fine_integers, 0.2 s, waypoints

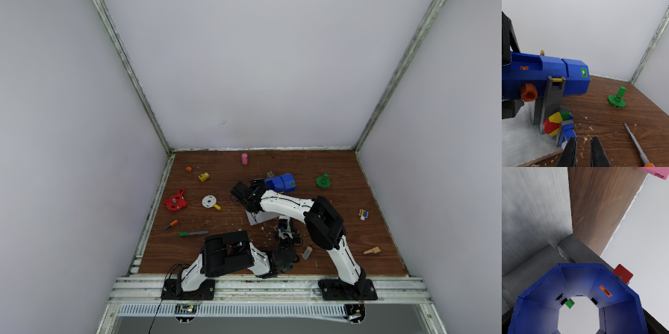R 392 2 112, 76 -31 -57, 64 24 73, 93. L 235 -94 137, 98 -21 0, -21 -94 26, 15. Camera -130 49 910, 64 2 -77, 0 -100 -2
39221,162,11157,14794,16370,3935,9312,23540,-9416,13655,20084,487,19537,1484

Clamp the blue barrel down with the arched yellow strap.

36205,5153,13157,14888,16397,3994,9323,23448,-9380,13579,20133,413,19573,2848
